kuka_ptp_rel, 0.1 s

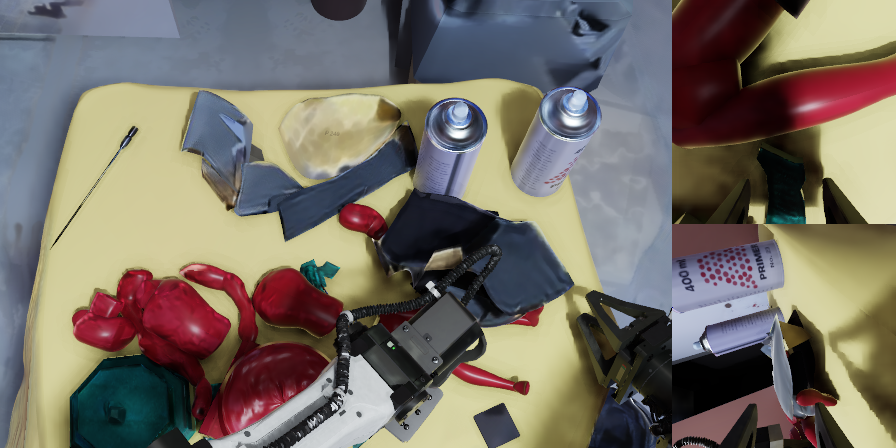R joints -31 106 31 37 -63 66, 360 -273 59, 76 58 -29, -34 -1 -94, 41. L joints -47 113 75 -44 -3 -9, 270 -44 20, 13 -6 -99, -60 -80 -3, 50. Camera 107 8 953, 36 1 -93, 3 -100 0

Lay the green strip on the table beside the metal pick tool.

R: GRIP(40.2)
L: PTP_REL {A1 0.06, A2 0.34, A3 -0.41, A4 0.77, A5 0.01, A6 0.06}
L: GRIP(51.3)
